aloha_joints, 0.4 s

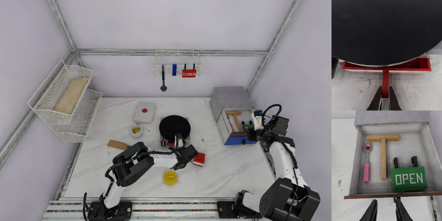R joints -25 72 54 -32 -19 -19, 337 -399 183, 71 3 -71, 3 -100 -1, 28. L joints -60 117 68 -14 -39 -51, 308 -26 24, 72 1 -70, 1 -100 0, 8. Camera -126 54 890, 65 -1 -76, 0 -100 1
[-1.051, 2.047, 1.189, -0.246, -0.683, -0.889, 0.09, -0.445, 1.250, 0.950, -0.550, -0.329, -0.338, 0.30]

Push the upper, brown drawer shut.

[-1.013, 2.067, 1.216, -0.216, -0.661, -0.839, 0.01, -0.589, 1.239, 0.742, -0.322, -0.470, -0.442, 0.35]
